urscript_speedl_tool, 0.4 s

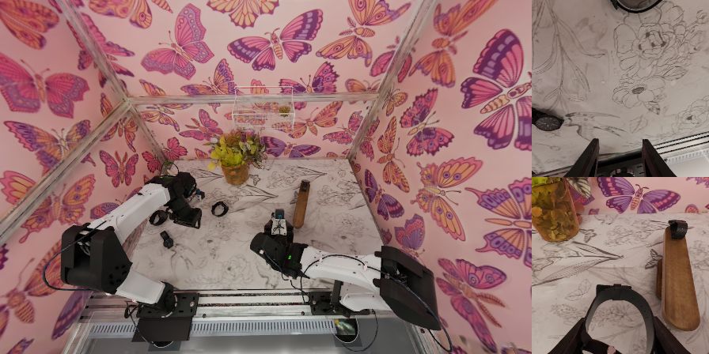R 42 654 302, 3 44 90, 100 0 -3, 59. L -301 676 305, 7 99 -10, 96 -10 -26, 41. Camera 798, -1 77 64, 100 1 0

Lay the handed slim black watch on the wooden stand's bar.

speedl(in_tool([0.059, 0.147, 0.138, -0.35, -0.01, 0.15]), a=5) # right
rq_move(127) # right
speedl(in_tool([-0.056, -0.167, 0.011, -0.02, 0.03, -1.19]), a=5) # left
rq_move(143) # left
